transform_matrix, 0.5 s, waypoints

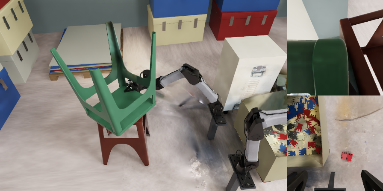R 274 -265 594, 46 1 -89, -2 -100 -2, 92. L -635 294 495, -90 -43 -3, 8 -9 -99, 25. Camera -546 -797 1469, 2 73 -68, 100 -7 -4
right matrix: 0.885 -0.019 0.464 0.274 -0.025 -1.000 0.008 -0.265 0.464 -0.019 -0.886 0.594; gripper: 0.092
left matrix: -0.421 0.077 -0.904 -0.635 0.900 -0.091 -0.427 0.294 -0.115 -0.993 -0.031 0.495; gripper: 0.025

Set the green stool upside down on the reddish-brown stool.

right matrix: 0.885 -0.019 0.465 0.274 -0.025 -1.000 0.008 -0.265 0.464 -0.019 -0.886 0.594
left matrix: -0.351 0.009 -0.936 -0.641 0.936 -0.038 -0.351 0.302 -0.039 -0.999 0.005 0.473; gripper: 0.000
